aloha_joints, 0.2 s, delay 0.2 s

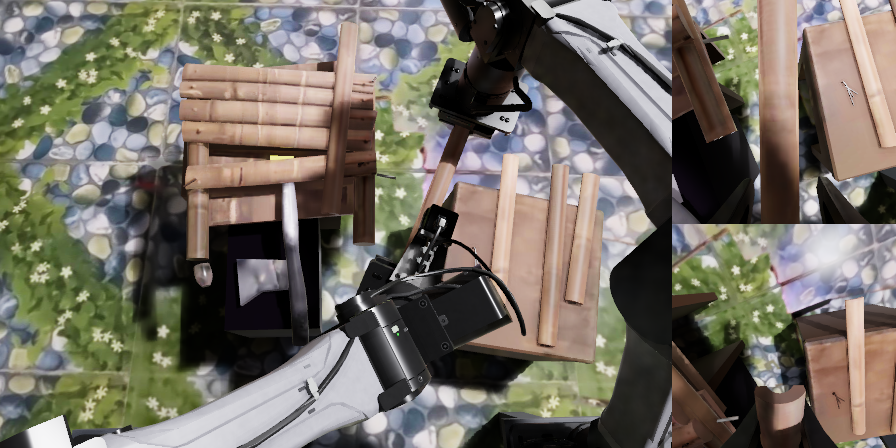R joints 20 127 115 -73 5 44, 425 -135 363, 9 -5 -100, -41 -91 1, 22. L joints -66 98 63 -31 -20 -37, 217 -47 346, 47 -20 -86, -41 -91 -1, 47. Camera 120 51 943, 28 -2 -96, -2 -100 1
[-1.144, 1.714, 1.103, -0.535, -0.343, -0.651, 0.51, 0.353, 2.214, 2.003, -1.280, 0.088, 0.763, 0.24]

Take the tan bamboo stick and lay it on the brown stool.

[-1.146, 1.702, 1.098, -0.552, -0.330, -0.657, 0.52, 0.352, 2.221, 1.998, -1.280, 0.088, 0.762, 0.00]
